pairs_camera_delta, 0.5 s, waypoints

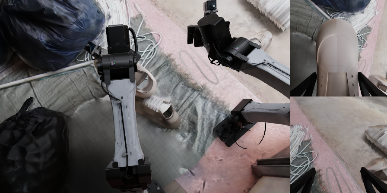R 214 -256 813, -2 -64 77, 99 -10 -6, 94. L -83 -95 741, -13 -11 99, 56 -83 -2, 82. Camera 933, 0 -30 -95

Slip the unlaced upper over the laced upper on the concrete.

R: position x=-52 y=+30 z=-35 rotation rx=+9.2 ry=-2.6 rz=-12.3 grip=+1 | L: position x=-46 y=-2 z=-28 rotation rx=+9.7 ry=-4.2 rz=-1.1 grip=-6
